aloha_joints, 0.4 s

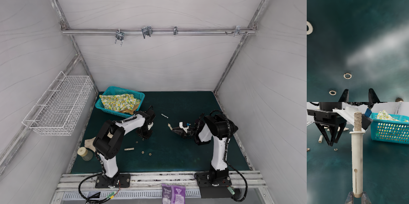R joints 9 123 30 76 -71 -20, 305 -89 58, 16 98 -10, 99 -15 6, 10. L joints -35 104 69 -56 2 -6, 257 117 43, -4 -2 -100, -48 -88 3, 24. Camera -126 68 882, 65 -2 -76, -2 -100 1
[-0.610, 1.820, 1.205, -0.979, 0.031, -0.098, 0.26, 0.154, 2.145, 0.522, 1.330, -1.241, -0.343, 0.11]

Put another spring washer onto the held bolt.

[-0.590, 1.785, 1.157, -0.947, 0.000, -0.059, 0.25, 0.154, 2.145, 0.522, 1.330, -1.241, -0.343, 0.00]
